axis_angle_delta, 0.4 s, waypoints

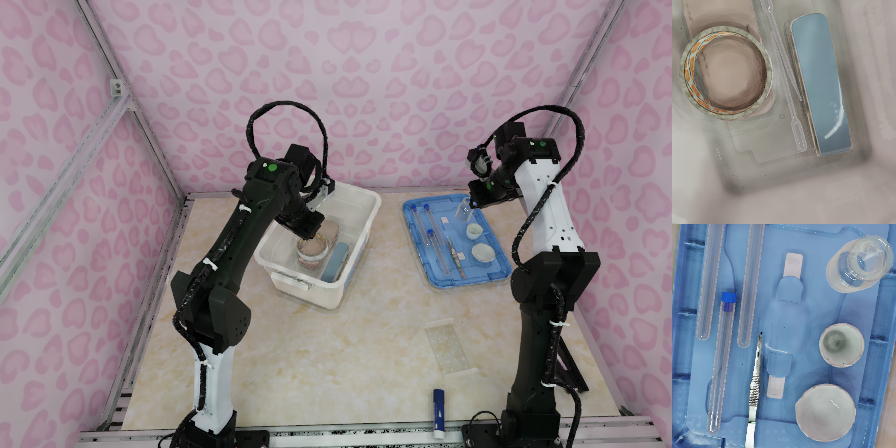R 498 -313 208, 33 9 -94, 27 -96 1, 24. L 406 118 226, 22 -18 -96, -64 -77 0, 22. Camera -112 52 885, 63 0 -77, -2 -100 -2

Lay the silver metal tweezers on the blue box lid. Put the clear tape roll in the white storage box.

right position: 0.1 0.1 -0.4; rotation: 0.18 0.12 0.98 0.6; gripper: 2.5
left position: 0.1 0.0 -0.4; rotation: 0.71 0.53 0.46 0.6; gripper: 2.2
